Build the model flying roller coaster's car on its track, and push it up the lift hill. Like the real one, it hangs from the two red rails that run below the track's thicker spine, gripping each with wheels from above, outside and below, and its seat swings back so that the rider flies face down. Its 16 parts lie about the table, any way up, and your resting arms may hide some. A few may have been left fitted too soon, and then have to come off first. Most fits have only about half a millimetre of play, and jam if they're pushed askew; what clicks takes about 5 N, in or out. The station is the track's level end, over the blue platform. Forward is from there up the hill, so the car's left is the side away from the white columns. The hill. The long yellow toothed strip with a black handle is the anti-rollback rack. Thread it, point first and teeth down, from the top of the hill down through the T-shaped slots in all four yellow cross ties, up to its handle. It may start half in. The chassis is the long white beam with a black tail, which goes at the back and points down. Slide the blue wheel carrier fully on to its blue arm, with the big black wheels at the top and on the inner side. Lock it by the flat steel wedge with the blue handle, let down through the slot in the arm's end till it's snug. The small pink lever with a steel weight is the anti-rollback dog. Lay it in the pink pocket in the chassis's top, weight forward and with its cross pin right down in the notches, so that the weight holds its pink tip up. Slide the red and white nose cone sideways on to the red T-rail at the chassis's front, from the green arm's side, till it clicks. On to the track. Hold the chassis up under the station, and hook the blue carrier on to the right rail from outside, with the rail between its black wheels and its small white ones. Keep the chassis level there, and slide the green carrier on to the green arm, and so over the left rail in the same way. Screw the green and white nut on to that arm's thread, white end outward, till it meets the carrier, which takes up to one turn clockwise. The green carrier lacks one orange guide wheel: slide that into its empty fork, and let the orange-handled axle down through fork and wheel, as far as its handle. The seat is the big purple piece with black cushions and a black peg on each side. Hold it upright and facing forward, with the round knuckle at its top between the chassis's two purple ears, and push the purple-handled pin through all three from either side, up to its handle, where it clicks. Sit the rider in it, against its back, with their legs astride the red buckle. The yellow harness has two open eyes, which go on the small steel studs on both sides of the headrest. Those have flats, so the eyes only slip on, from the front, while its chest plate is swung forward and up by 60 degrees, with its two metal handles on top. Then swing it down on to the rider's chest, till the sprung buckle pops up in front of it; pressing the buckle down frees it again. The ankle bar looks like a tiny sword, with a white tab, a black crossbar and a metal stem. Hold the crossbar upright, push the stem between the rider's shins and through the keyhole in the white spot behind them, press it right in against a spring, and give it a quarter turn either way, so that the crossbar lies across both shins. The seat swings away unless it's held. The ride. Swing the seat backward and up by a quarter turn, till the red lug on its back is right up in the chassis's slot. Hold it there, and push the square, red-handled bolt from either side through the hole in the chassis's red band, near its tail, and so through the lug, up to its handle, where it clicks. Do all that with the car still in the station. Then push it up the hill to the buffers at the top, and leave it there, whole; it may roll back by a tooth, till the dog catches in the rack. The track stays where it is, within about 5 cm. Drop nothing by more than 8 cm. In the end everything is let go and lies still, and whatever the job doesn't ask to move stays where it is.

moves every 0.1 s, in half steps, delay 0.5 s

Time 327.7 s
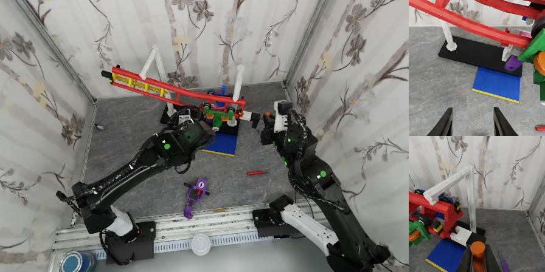C560 R544647350477524595597500523014 L479669347498565576600495507044

R430448520521506510490 L409532460496458496500
R430452520521504510490 L407532462496460496500
R427456526521504508490 L403532461496458496505
R429458528521504508490 L405534460496458496505
R429454528523502510490 L409536460494460495500
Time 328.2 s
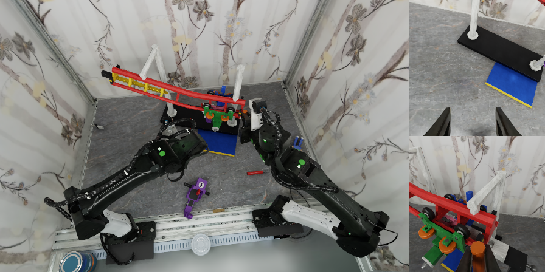C560 R526646353472520594596500528014 L467676341486568572596491528049

R435460530521504512490 L407540458492460495500
R445462531521504514490 L406542456492460495500
R455464528519506514490 L413540456490464495500
R474472518515504511490 L414542454490464495506
R487482507511504509490 L412544454488464495506
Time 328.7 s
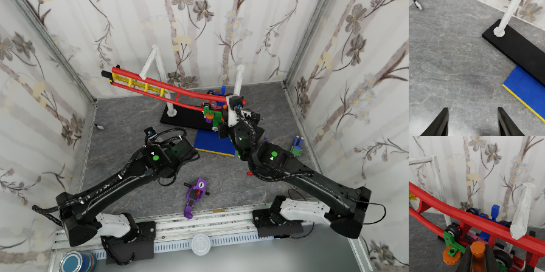C560 R509645358471513595596498530014 L453684336474572565586487550053

R496490500509502509490 L416544452488466495500
R498498498506502505490 L416544452486466495500
R498506498 L418544453486466495500
R498504498 L420544455486468495500
R498502498 L422546455486468495500
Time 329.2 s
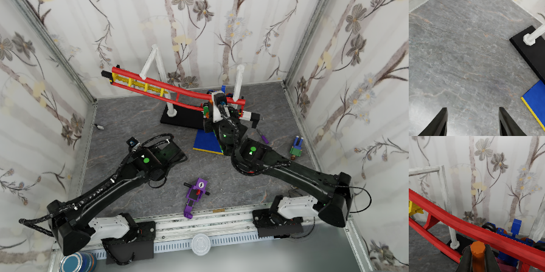C560 R501644363472505596596499528014 L440691332465575556572484567057

R498504498 L424546455488468495500
R498506498 L428544455488470495500
R498506498 L428546455486470497500
R498506498 L426544455486472497500
R498506498 L429544458486474497500
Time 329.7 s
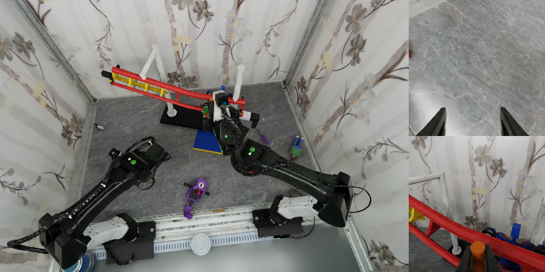C560 R501643364472502596596502528014 L424699326457580542554485583058

R498506498 L429544458486474497500
R498506498 L431544460486476497500
R496506498 L431544460486476497500
R496506498 L433544460486478499500
R498506498 L435542462488478499500
